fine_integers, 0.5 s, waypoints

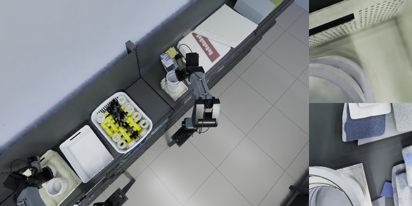R 279 -506 118, 47 -13 -87, -26 -97 0, 36. L 371 420 67, 36 -10 -93, -28 -96 0, 9. Camera 23 -47 1083, 22 -21 -95, -68 -73 0
27892,-50588,11812,29530,-3862,7624,3584,37116,41988,6660,30024,-4257,5818,946

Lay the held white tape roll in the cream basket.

28204,-50309,11367,29646,-4028,7542,3612,37285,41483,6459,29999,-4236,5705,0
